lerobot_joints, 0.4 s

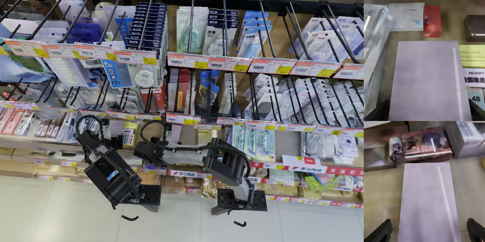R joints 73 115 77 -42 46 79, 232 108 60, 72 -10 -69, -16 -99 -2, 93. L joints 49 76 24 -3 32 38, 252 383 37, 72 2 -69, 2 -100 -1, 92. Camera -126 40 924, 48 1 -88, 5 -100 1
{"right_j1.pos": 72.8, "right_j2.pos": 115.0, "right_j3.pos": 76.8, "right_j4.pos": -42.3, "right_j5.pos": 45.8, "right_j6.pos": 78.5, "right_grip.pos": 100, "left_j1.pos": 48.8, "left_j2.pos": 76.0, "left_j3.pos": 24.1, "left_j4.pos": -2.5, "left_j5.pos": 31.9, "left_j6.pos": 37.5, "left_grip.pos": 99}

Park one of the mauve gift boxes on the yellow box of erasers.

{"right_j1.pos": 72.9, "right_j2.pos": 115.3, "right_j3.pos": 77.0, "right_j4.pos": -43.7, "right_j5.pos": 46.3, "right_j6.pos": 78.4, "right_grip.pos": 100, "left_j1.pos": 48.3, "left_j2.pos": 74.9, "left_j3.pos": 24.5, "left_j4.pos": -4.1, "left_j5.pos": 32.7, "left_j6.pos": 36.8, "left_grip.pos": 100}
